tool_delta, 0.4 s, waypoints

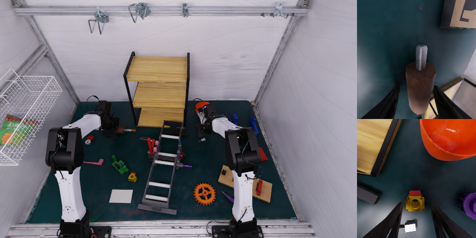R 139 844 649, -13 87 48, 96 0 27, 56. L -356 842 651, 3 90 43, 8 -43 90, 66. Camera 873, 0 75 66, 100 0 0

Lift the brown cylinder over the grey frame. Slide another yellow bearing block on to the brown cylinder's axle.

R503497507500501499499 L499506501497500500501
